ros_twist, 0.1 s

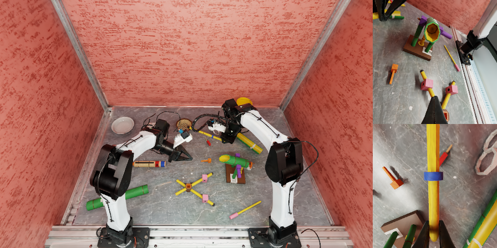R 406 -139 113, 9 15 -98, 87 -49 1, 10. L 289 40 142, -24 -88 -41, -87 0 50, 0. Camera -116 61 883, 63 -1 -77, 0 -100 1

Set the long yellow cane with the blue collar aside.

right_twist: {linear: {x: 0.028, y: 0.135, z: -0.061}, angular: {x: 0.02, y: -0.01, z: 0.40}}
right_gripper: {position: 0.000}
left_twist: {linear: {x: 0.000, y: 0.000, z: 0.000}, angular: {x: 0.00, y: 0.00, z: 0.00}}
left_gripper: {position: 0.000}
